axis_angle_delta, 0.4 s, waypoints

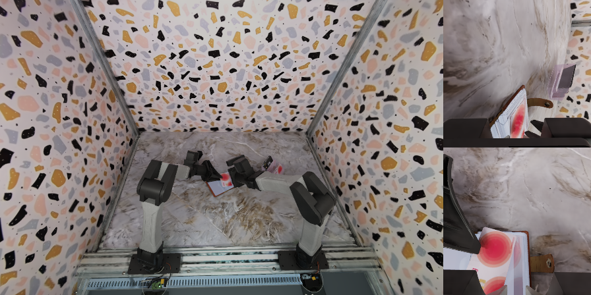R 364 -47 27, 60 31 -74, 46 -89 -1, 23. L 385 35 33, 25 -82 -52, 15 -50 86, 18. Camera -133 61 883, 66 -4 -75, -3 -100 3

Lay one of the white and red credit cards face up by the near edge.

right position: -0.4 -0.5 -0.5; rotation: -0.40 0.90 -0.16 1.3
left position: -1.0 -0.7 0.4; rotation: -0.97 -0.15 -0.17 7.5; gripper: 1.7
